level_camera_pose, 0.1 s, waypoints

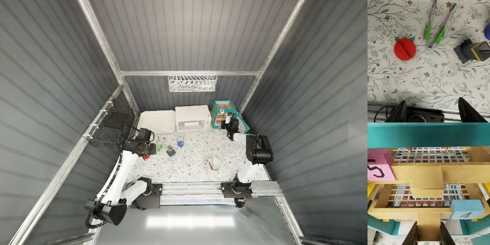R 362 746 627, 1 38 92, 100 0 -1, 26. L -237 676 308, -5 94 33, 98 -1 17, 60. Camera 882, -1 77 63, 100 1 0
R591686407501538592600500499026 L441669327495594533598499517060

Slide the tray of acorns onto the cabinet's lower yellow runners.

R591689406501542591600500499000 L441669327495594533599500517060
